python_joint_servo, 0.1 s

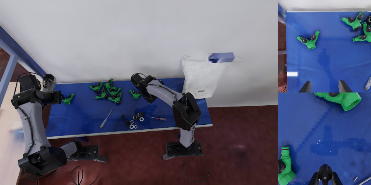R joints 39 109 85 -64 19 89, 313 -124 86, 21 -23 -95, -77 -63 -2, 19. L joints 23 69 75 -69 12 20, 264 389 233, 48 -1 -88, 0 -100 1, 41. Camera -100 -39 951, 46 -1 -89, -3 -100 0
right.servo_j([0.672, 1.901, 1.490, -1.121, 0.329, 1.558])
right.gripper.move(0.019)
left.servo_j([0.402, 1.207, 1.317, -1.208, 0.213, 0.355])
left.gripper.move(0.041)

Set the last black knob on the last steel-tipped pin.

right.servo_j([0.453, 1.849, 1.517, -1.194, 0.269, 1.427])
right.gripper.move(0.016)
